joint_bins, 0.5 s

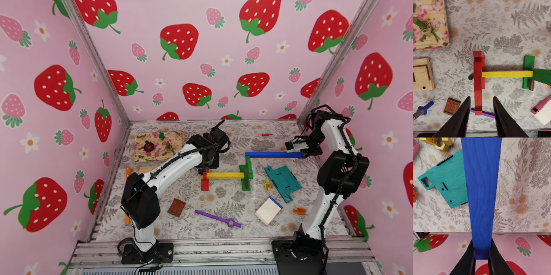R joints -16 120 112 -84 0 -105, 381 -416 142, -2 1 -100, 100 -2 -2, 19. L joints -43 104 97 -67 -13 -39, 320 63 181, 35 -1 -94, -3 -100 0, 39. Camera -107 71 893, 63 -1 -78, -2 -100 0

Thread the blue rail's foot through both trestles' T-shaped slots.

128 128 128 128 128 128 0 127 129 128 128 127 127 103
